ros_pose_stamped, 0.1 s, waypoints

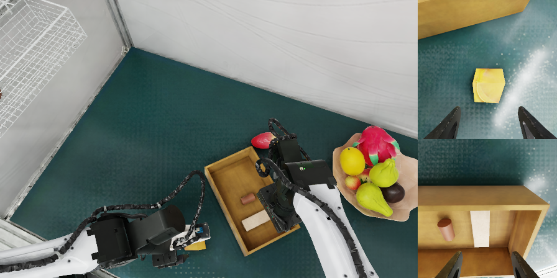R 336 -99 84, -9 5 -99, -67 -74 2, 55. L 193 83 54, 23 -39 -89, -84 -54 1, 67. Camera 158 -15 774, 41 19 -89, 39 -92 -2
right_pose: {position: {x: 0.3365, y: -0.0991, z: 0.0844}, orientation: {x: -0.931, y: 0.361, z: 0.050, w: 0.006}}
right_gripper: {position: 0.0551}
left_pose: {position: {x: 0.1926, y: 0.0828, z: 0.0541}, orientation: {x: 0.854, y: -0.466, z: 0.201, w: 0.117}}
left_gripper: {position: 0.0675}

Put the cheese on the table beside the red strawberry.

right_pose: {position: {x: 0.3388, y: -0.0907, z: 0.0594}, orientation: {x: -0.930, y: 0.365, z: 0.047, w: 0.007}}
right_gripper: {position: 0.0549}
left_pose: {position: {x: 0.2020, y: 0.0698, z: 0.0434}, orientation: {x: 0.852, y: -0.462, z: 0.216, w: 0.119}}
left_gripper: {position: 0.0681}
